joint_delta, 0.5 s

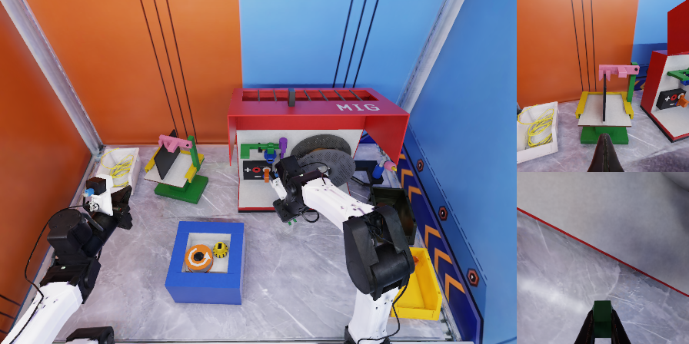R joints 23 106 77 -42 3 -7, 384 -158 84, 31 7 -95, 47 -88 9, 16. L joints 3 52 25 22 18 2, 338 268 257, 96 -26 -8, -26 -97 -1, 0. Camera -127 -58 873, 65 -1 -76, -1 -100 0

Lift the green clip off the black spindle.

R495604564359468486484
